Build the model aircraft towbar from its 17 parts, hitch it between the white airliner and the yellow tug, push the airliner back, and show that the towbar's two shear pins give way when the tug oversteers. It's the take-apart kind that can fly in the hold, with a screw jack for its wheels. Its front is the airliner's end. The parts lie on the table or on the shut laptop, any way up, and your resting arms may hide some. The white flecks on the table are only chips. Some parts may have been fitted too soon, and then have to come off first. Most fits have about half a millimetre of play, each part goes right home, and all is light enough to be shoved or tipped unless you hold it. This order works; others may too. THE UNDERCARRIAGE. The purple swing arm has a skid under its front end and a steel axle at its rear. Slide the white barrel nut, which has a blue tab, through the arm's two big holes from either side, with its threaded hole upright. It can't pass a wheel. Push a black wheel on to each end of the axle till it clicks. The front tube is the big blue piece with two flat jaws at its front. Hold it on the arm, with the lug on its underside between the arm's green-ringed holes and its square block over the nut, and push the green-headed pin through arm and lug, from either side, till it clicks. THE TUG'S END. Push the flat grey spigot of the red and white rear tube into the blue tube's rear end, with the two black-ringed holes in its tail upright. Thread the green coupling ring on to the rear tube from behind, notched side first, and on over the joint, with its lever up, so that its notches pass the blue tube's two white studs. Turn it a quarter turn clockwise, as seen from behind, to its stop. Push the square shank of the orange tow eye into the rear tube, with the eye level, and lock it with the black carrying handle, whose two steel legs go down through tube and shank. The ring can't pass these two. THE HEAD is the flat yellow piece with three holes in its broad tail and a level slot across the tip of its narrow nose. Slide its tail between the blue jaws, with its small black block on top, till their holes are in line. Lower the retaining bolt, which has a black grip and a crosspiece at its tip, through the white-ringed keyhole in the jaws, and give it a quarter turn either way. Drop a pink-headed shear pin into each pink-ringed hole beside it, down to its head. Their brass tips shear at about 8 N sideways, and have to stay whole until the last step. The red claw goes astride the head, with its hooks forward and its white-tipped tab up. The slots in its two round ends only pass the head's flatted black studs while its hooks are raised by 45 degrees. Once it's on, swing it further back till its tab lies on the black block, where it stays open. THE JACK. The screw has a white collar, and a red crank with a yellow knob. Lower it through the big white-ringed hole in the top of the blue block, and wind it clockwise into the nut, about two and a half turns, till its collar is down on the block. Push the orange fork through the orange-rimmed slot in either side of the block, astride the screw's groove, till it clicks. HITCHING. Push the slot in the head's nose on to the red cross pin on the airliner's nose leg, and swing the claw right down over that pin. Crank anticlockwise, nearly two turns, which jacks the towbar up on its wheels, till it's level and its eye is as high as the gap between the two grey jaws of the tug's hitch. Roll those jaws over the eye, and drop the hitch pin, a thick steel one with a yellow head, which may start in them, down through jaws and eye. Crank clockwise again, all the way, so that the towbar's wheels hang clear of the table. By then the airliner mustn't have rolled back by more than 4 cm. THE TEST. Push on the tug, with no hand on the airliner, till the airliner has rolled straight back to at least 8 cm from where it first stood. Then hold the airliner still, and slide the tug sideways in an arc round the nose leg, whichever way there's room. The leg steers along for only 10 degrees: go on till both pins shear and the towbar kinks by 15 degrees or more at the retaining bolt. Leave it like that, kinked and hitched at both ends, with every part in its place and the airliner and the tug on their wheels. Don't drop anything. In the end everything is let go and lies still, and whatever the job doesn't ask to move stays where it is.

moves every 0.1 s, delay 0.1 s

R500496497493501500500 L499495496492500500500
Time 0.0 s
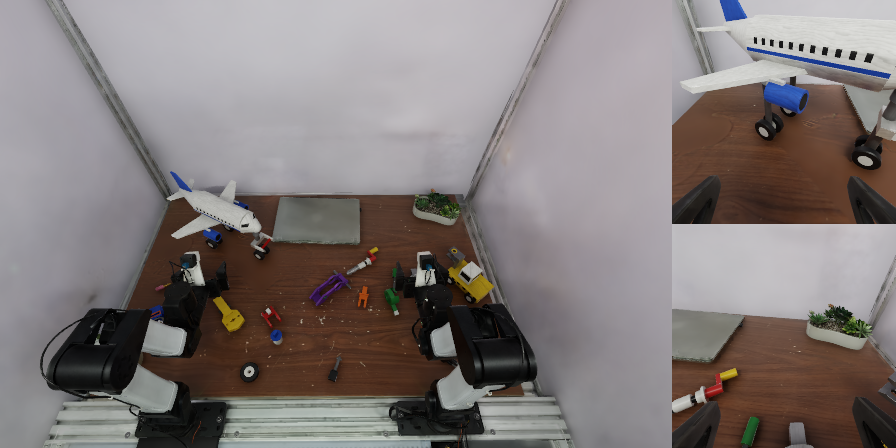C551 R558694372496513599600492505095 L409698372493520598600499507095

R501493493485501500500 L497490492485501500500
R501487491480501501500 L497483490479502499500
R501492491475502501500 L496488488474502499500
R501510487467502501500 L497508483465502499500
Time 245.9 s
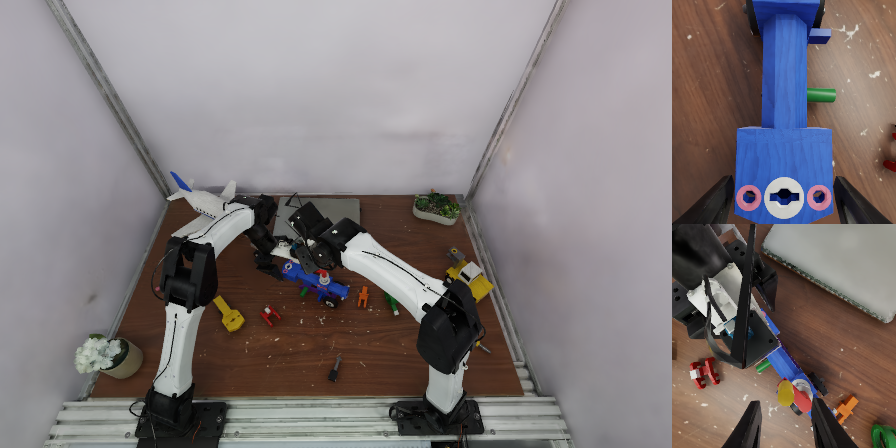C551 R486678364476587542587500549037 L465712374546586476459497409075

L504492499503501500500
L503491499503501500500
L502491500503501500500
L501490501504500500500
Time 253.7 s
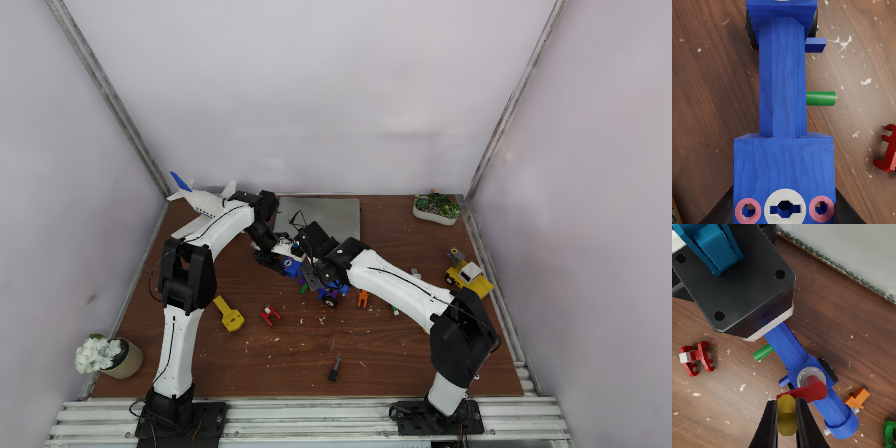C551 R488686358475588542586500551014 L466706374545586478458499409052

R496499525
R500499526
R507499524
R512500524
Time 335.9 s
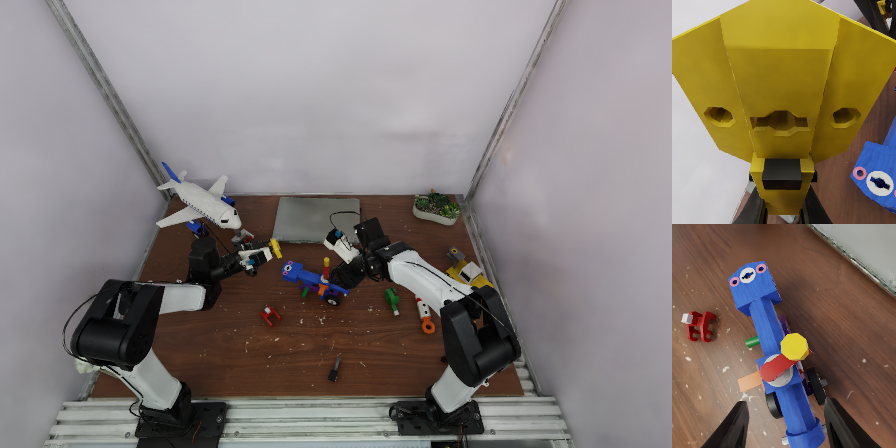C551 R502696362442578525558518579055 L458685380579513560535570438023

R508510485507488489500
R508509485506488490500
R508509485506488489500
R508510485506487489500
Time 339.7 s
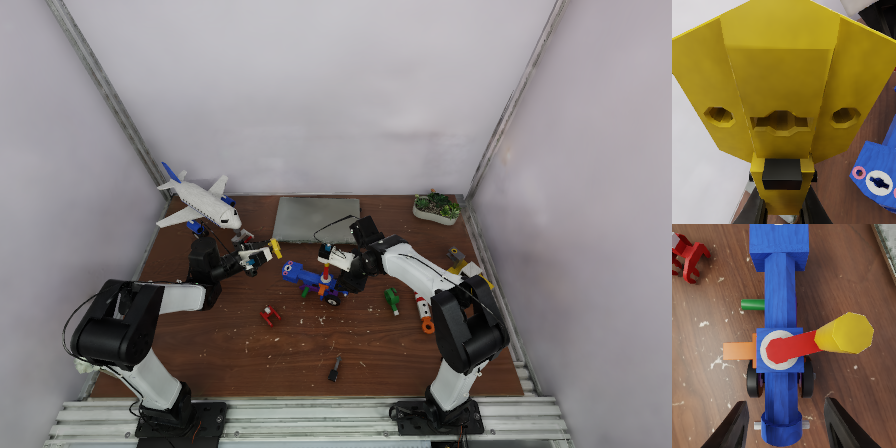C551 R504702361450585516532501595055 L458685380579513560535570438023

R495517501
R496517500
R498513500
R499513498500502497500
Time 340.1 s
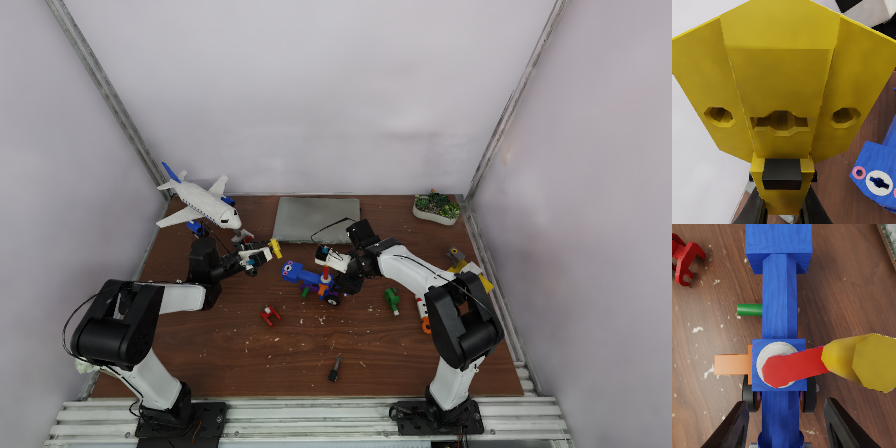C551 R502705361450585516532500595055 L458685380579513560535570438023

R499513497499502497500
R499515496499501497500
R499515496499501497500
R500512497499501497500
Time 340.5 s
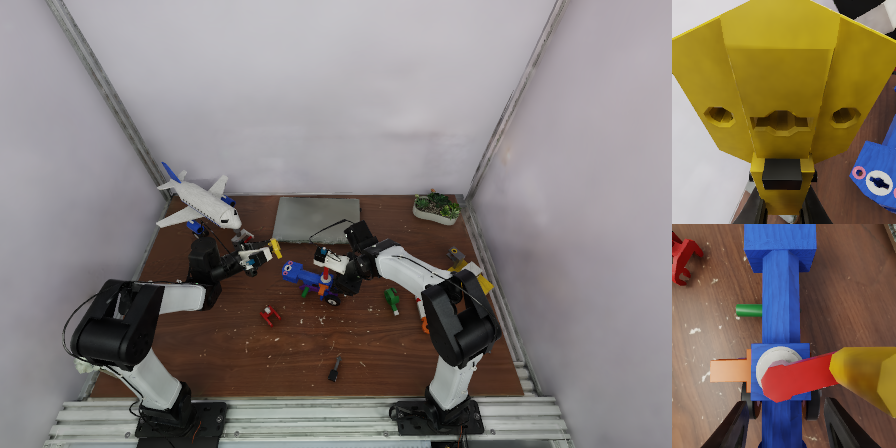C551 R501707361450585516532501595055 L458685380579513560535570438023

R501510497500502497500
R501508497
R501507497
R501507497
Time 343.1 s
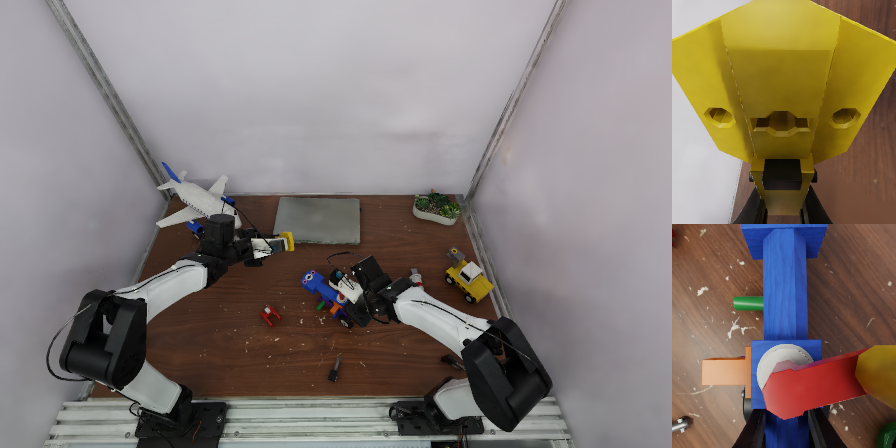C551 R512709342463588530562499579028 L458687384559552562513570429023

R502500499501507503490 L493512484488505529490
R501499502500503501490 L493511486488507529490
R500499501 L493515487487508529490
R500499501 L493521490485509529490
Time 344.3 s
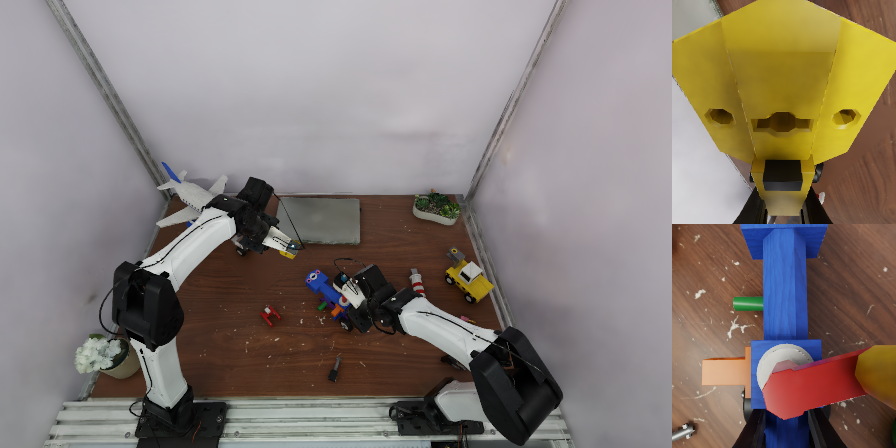C551 R513710340462586533567500574028 L454687385513593535455537419023

L495535498484514528490
L498544502485512525490
L499547502487510522490
L499543502489508519490
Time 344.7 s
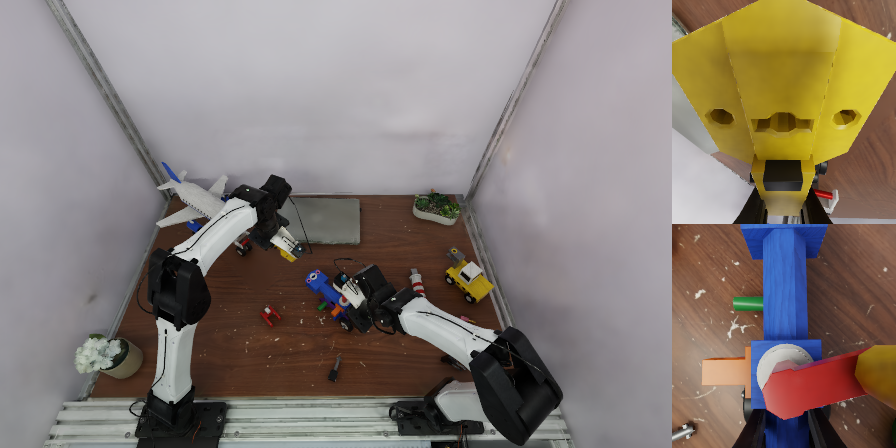C551 R513710340462586533567500574028 L455695389495596527441519421023

L499535500490507516490
L499524498492505511490
L503520491493505509490
L506518485492504507490
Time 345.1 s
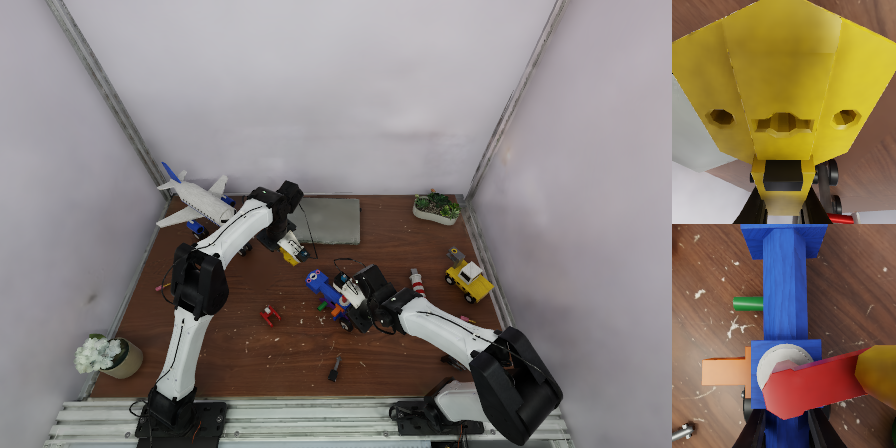C551 R513710341462586533567500574028 L455703393486596524437510423023

L509519484492505506490
L510520484492504505490
L508520486492503505490
L506520487493502505490
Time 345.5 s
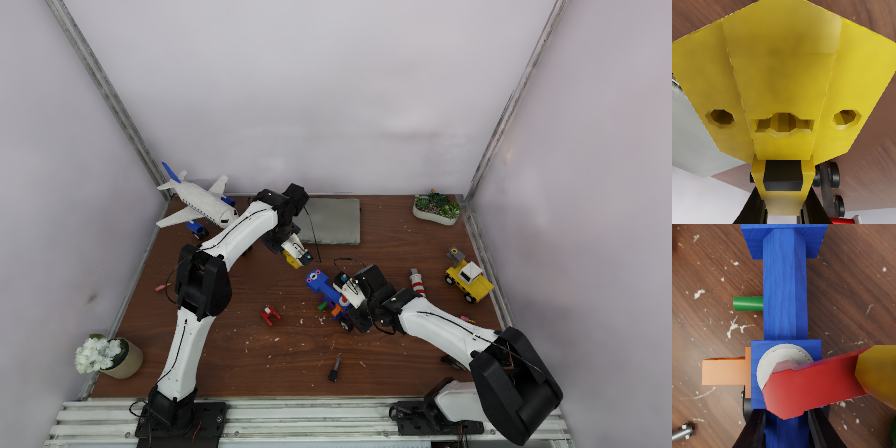C551 R513709341463586534567500574028 L458703391484596524435508424023

L506521487493502505490
L506520486493502505490
L504519487493502505490
L502519488493501505490
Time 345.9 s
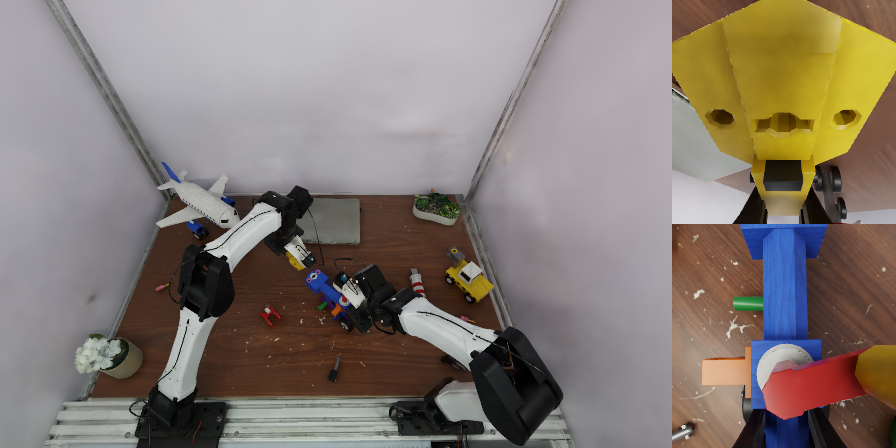C551 R513709341463586534567500574028 L461705390484596524434508425023

L500519489493501505490
L499517490493501505490
L499517490493501505490
L499516490493501504490
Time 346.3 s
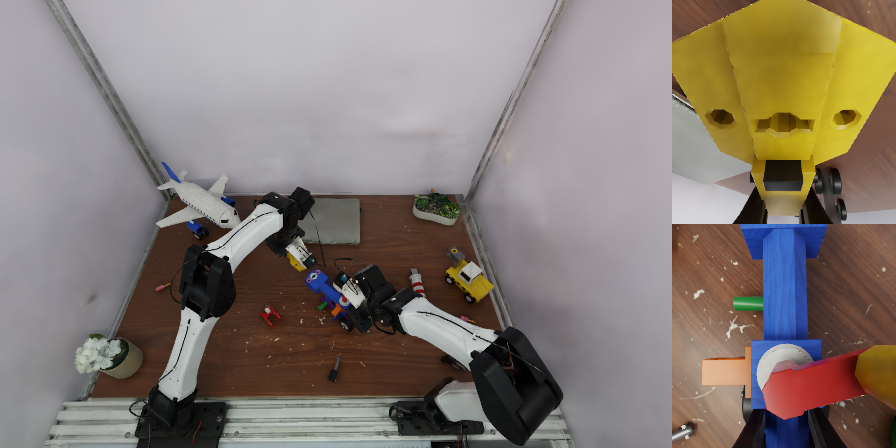C551 R513709341463586534567500574028 L461706390483596523434507425023

L499513490494501504490
L499507492496501502490
L499502495
L499500498
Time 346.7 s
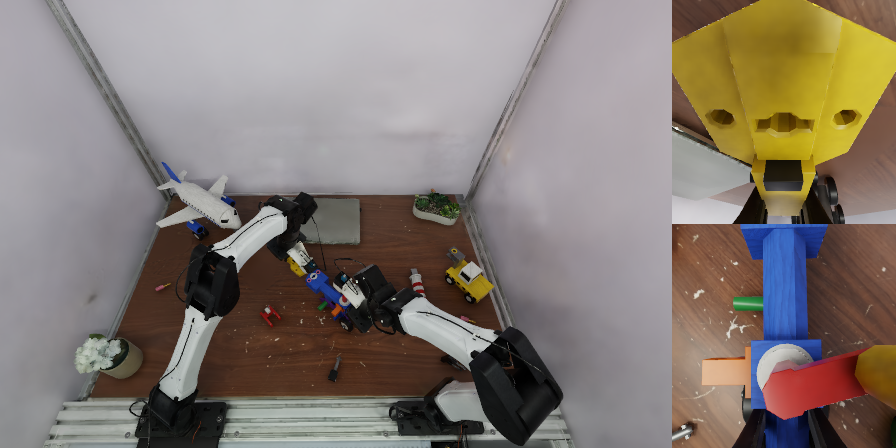C551 R513709341463586534567500574028 L461709388480596519433501425023

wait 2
L502500498
L504500496501500500490
L506500494
L507499493
L507494498
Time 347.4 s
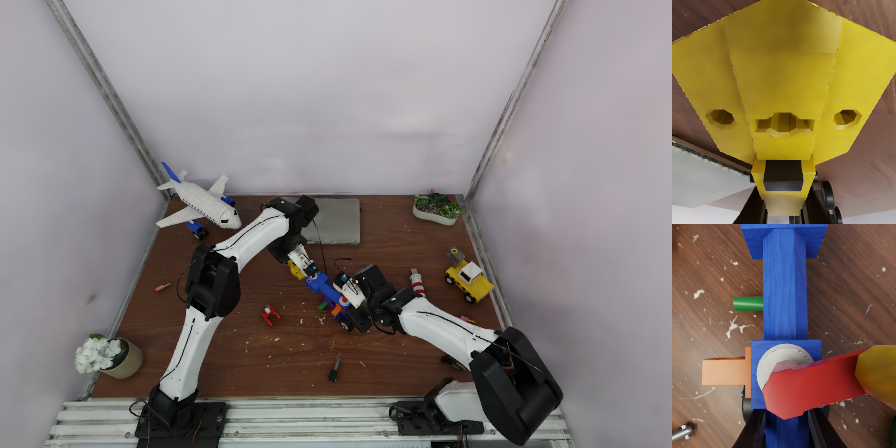C551 R513709341463587534567500574028 L461711386479596517433498426023

L507493499503500498490
L507493498503500498490
L508493497
L509493496
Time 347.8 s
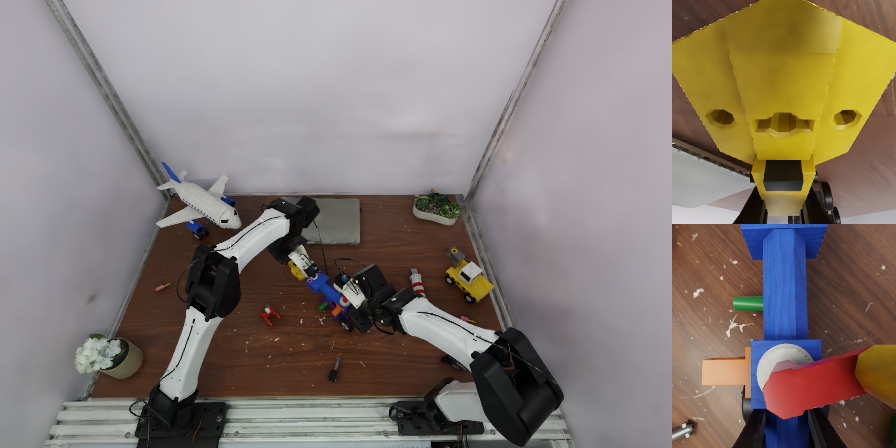C551 R513709340463587534567500574028 L461711386479596517434499425023

L510494496
L511494495
L513495493
L516495491
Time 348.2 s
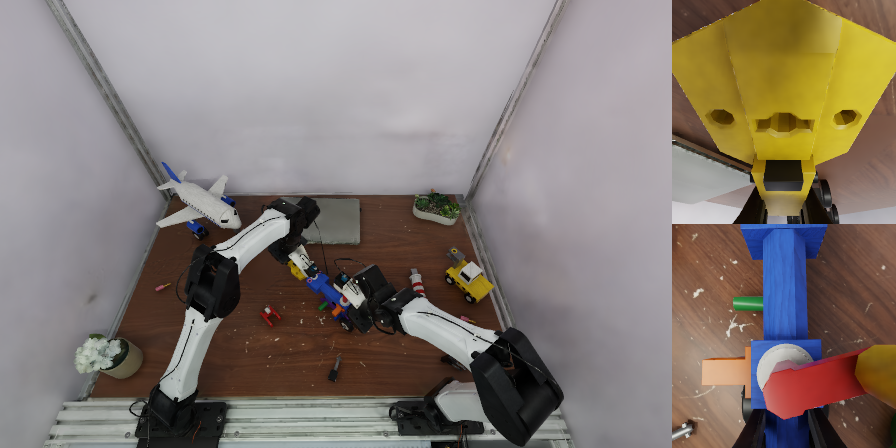C551 R513709340463587534567500574028 L461710386478596518434499425023

L500500500500500500490
L500500500
hold
hold
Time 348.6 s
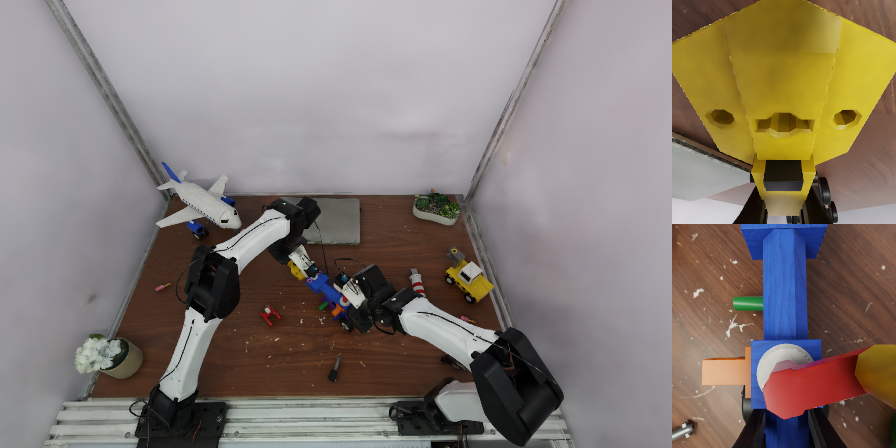C551 R513709340463587534567500574028 L461710386477595519435499424023

L501499502
L501498505499502497490
L500497507499503496490
L500498507499503496490
L498498507499502497490
L500498506
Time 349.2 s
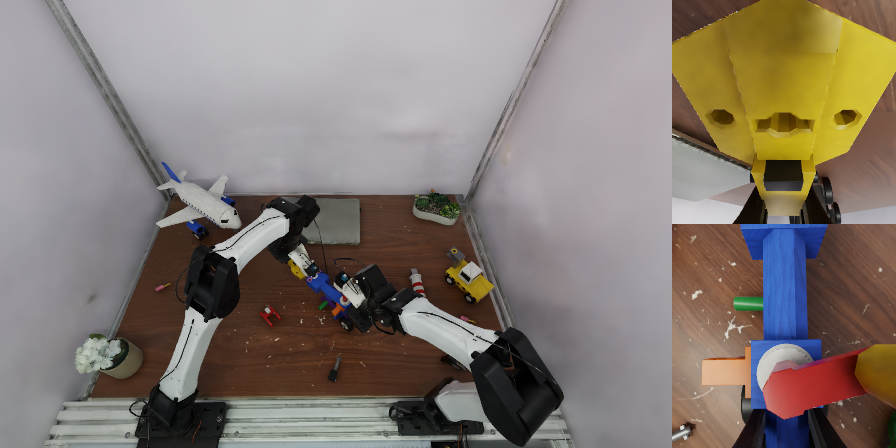C551 R513709341463586534568499574028 L461709386479596519433500425023

L503499503
L503501501
L503502501
L503502502
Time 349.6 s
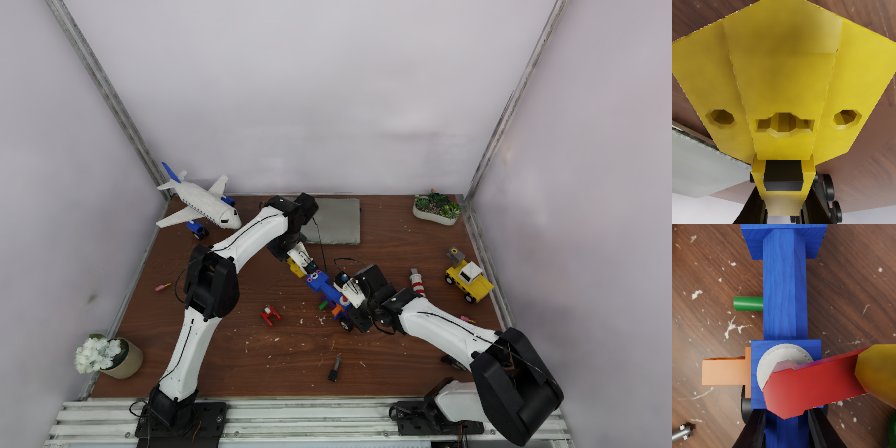C551 R513709341463586534568499574028 L461708387479596519433500425023

L503502502
L503502502
L503502502
L502502502
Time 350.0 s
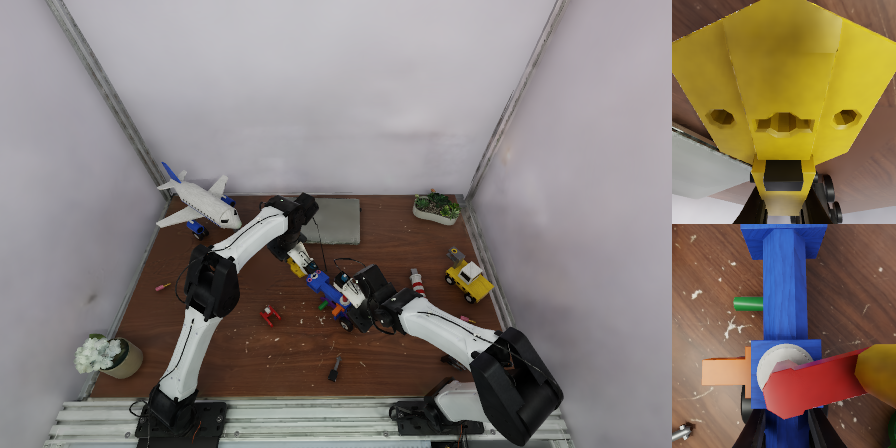C551 R513709341463586534568499574028 L461708387480596519433500426023

L501501501
hold
hold
L501499501
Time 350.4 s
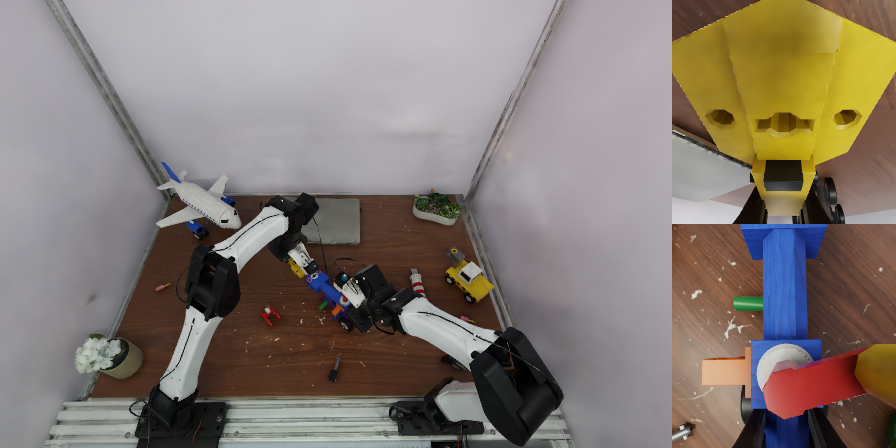C551 R513709341463586534568499574028 L462709387481596518432500426023

L501498501502500500490
L503498501
L503498499
L504498498
L504498497
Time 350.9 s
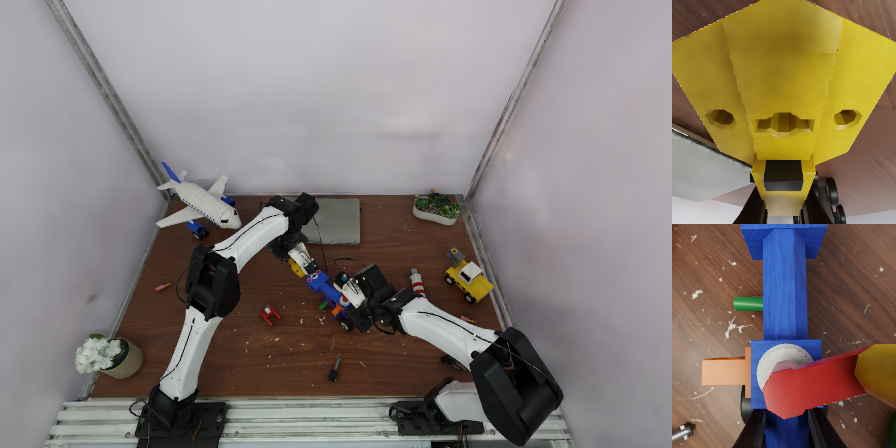C551 R513709341463586534567500574028 L462709387481596518432501426023

L504498496
L504498496
L504498496
L502498497
L501499497
L501499497
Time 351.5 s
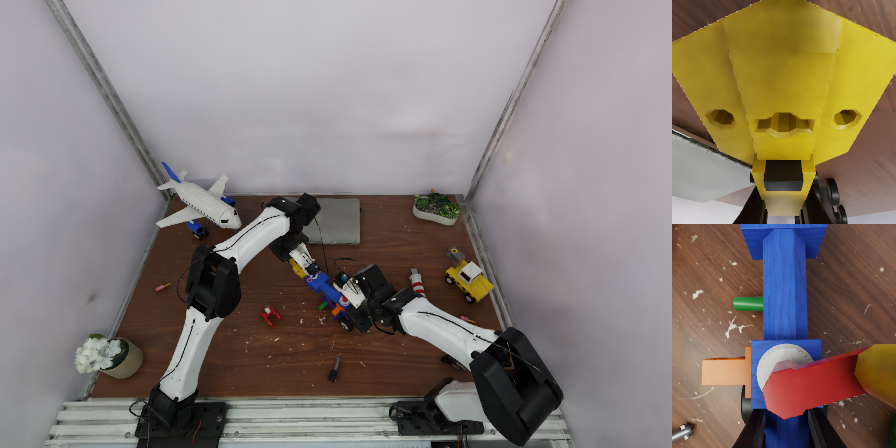C551 R513709341463586534567500574028 L463709387481596519432501427023

L501498497
L501496498
L501494500
L500495500
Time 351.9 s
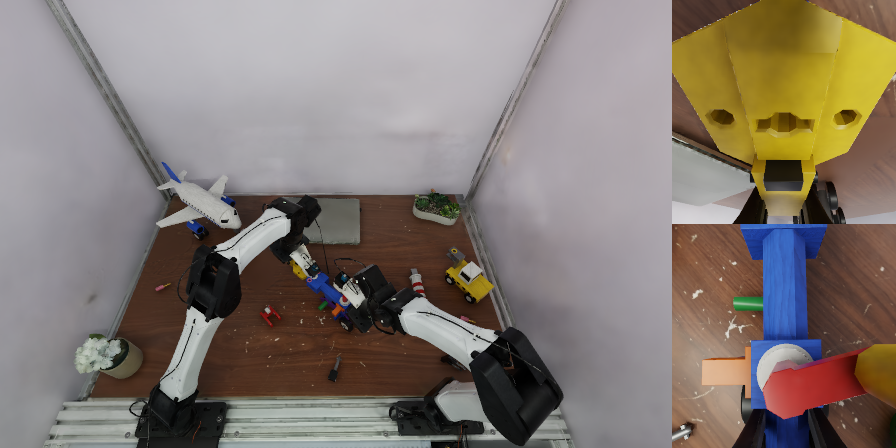C551 R513709341463586534567500574028 L463710386481596518432500426023

L501495500
L501495500
L500495501
L499495501
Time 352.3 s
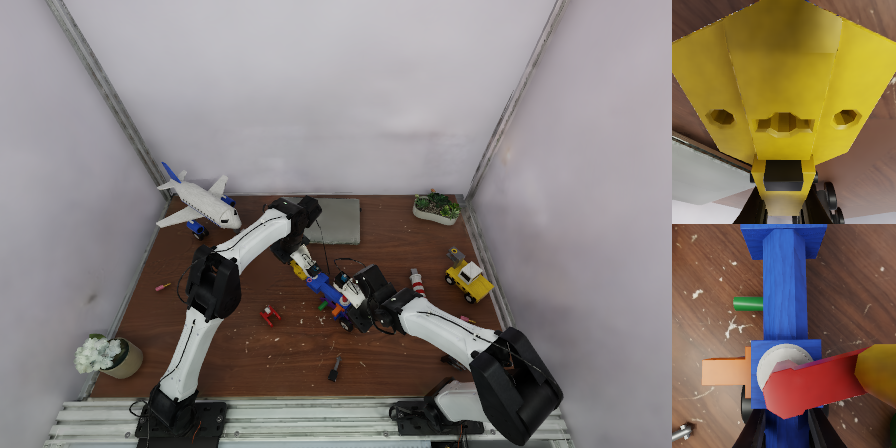C551 R513709341463586534567500574028 L464710386481596518433501426023

L498496502
L498496501
L498497501
L499498501
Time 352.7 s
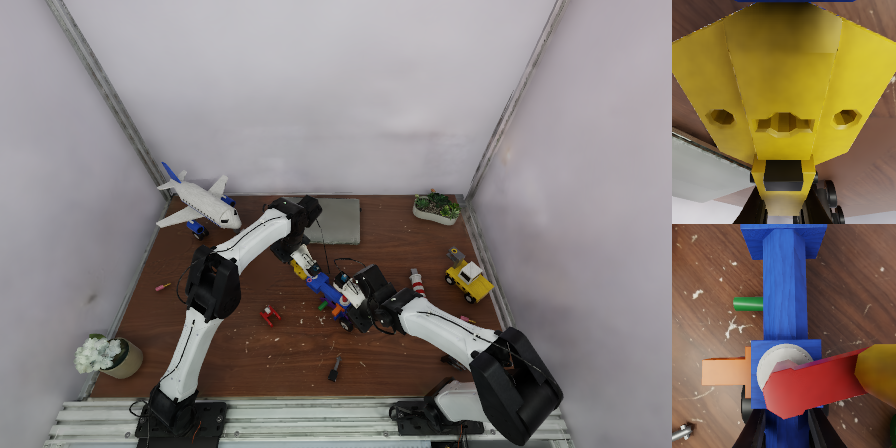C551 R513709341463586534567500574028 L464709386481596519433501426023

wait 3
L501500499
L502500498
L503500497
L502500496
L503500495
L504501494
L505501493
L506500493
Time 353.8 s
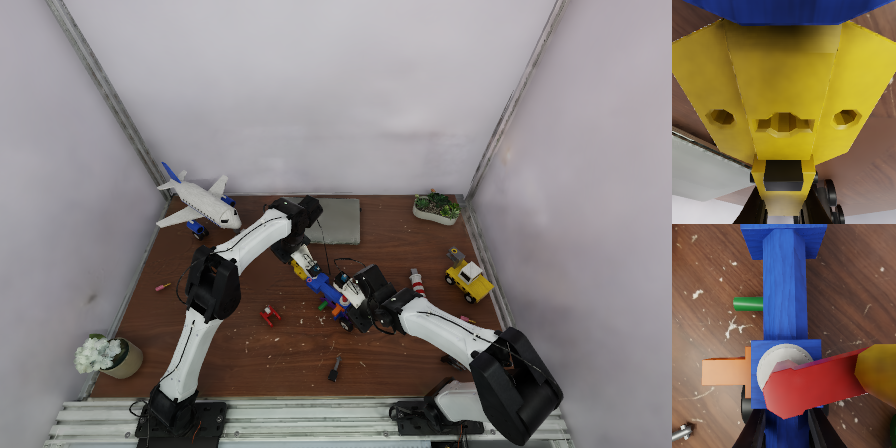C551 R513709341463586534567500574028 L464709385481596519432501427023

L507500493
L508499492
L506499493
L507499492
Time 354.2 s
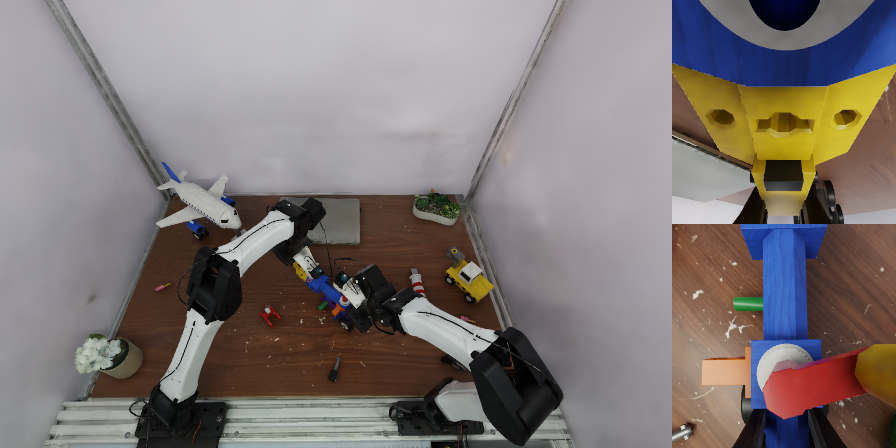C551 R513709341463586534567500574028 L466709384480596520432501427023

L506499492
L505500493
L506500493
L506500493
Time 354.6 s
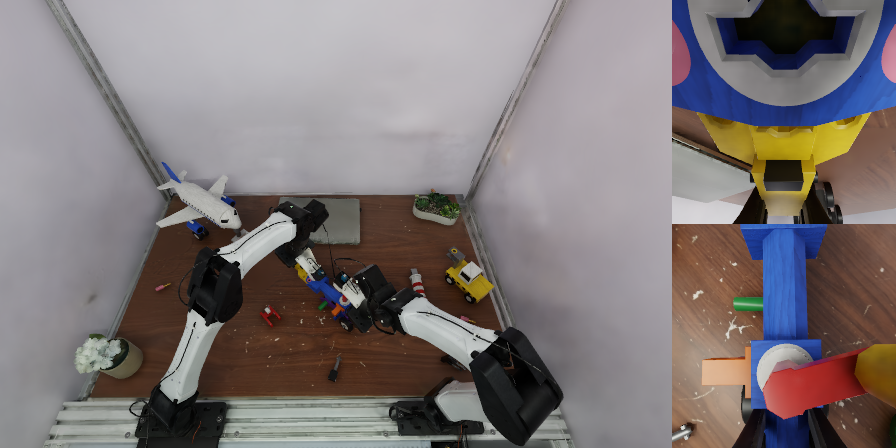C551 R513709341463586534567500574028 L468709382480596520432501427023

L505500494
L503500495
L502500496
L501500497
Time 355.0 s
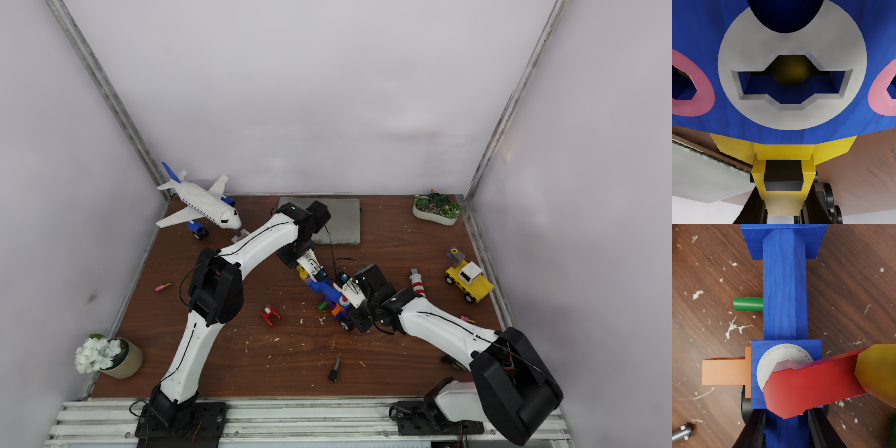C551 R513709341463586534567500574028 L469709382480596520432501427023

L501500497
L501500497
L501500497
L501500497
L501499498
hold
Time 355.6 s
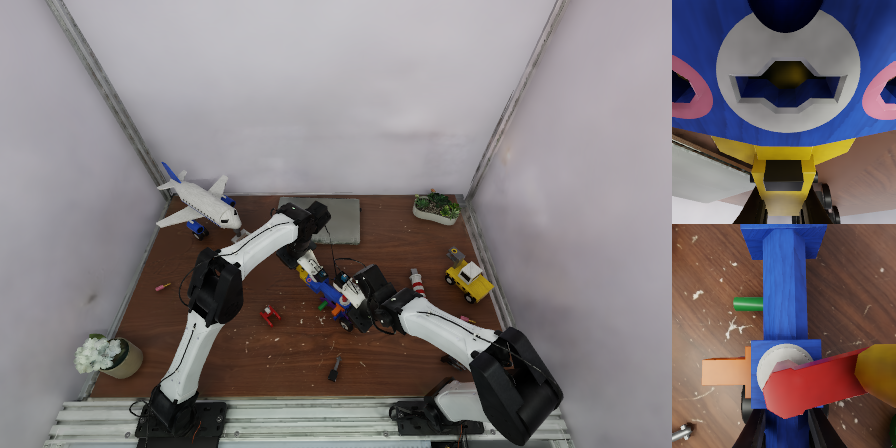C551 R513709341463586534567500574028 L468709381480596520433501426023

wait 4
L503500497
L505500496
L506500494
L507500493
L506500494
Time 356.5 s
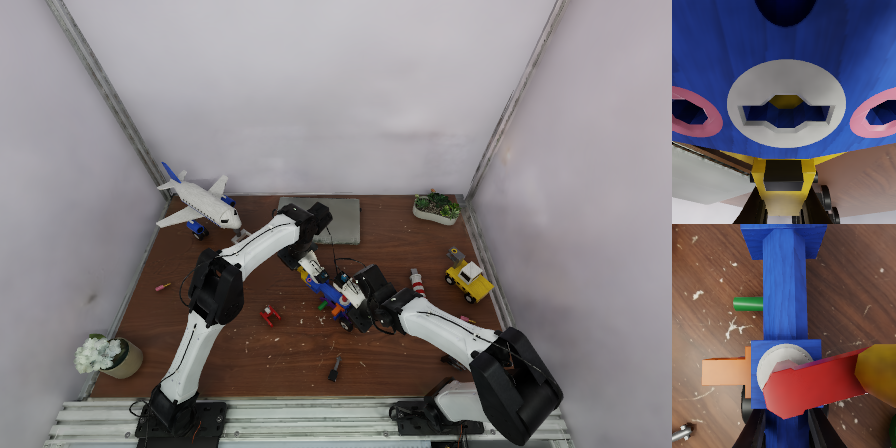C551 R513709341463586534567500574028 L470709380480596520432501426023

L504500495
L503500496
L503500496
L503500496
